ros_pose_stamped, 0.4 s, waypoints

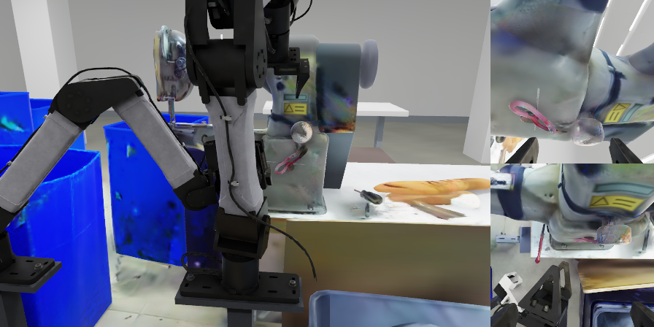R 276 -273 317, 48 -1 -88, 1 -100 2, 92. L 291 -248 169, 95 -29 9, -3 21 98, 60. Camera -513 -294 391, 95 10 -29, 11 -99 0
right_pose: {position: {x: 0.2756, y: -0.2734, z: 0.3172}, orientation: {x: 0.969, y: 0.006, z: 0.246, w: 0.007}}
right_gripper: {position: 0.0920}
left_pose: {position: {x: 0.2910, y: -0.2475, z: 0.1687}, orientation: {x: 0.502, y: 0.450, z: 0.381, w: 0.633}}
left_gripper: {position: 0.0596}

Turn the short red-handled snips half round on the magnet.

left_pose: {position: {x: 0.3051, y: -0.3269, z: 0.1449}, orientation: {x: 0.251, y: 0.632, z: 0.343, w: 0.648}}
left_gripper: {position: 0.0598}
